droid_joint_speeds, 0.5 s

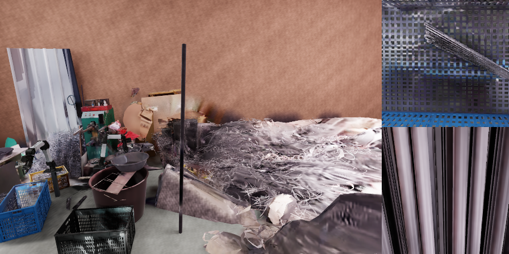R joints -76 102 93 -77 0 -10, 83 -643 550, 2 -7 -100, -92 -40 1, 35. L joints 174 102 94 -70 20 67, -367 403 566, -17 35 -92, 96 27 -7, 95. Camera -2707 -1062 1608, 95 -19 -24, -19 -98 0

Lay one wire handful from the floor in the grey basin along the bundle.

[0.00, -0.01, -0.02, 0.02, 0.00, 0.01, 1.00, 0.00, -0.01, -0.02, 0.02, 0.01, -0.01, 0.00]
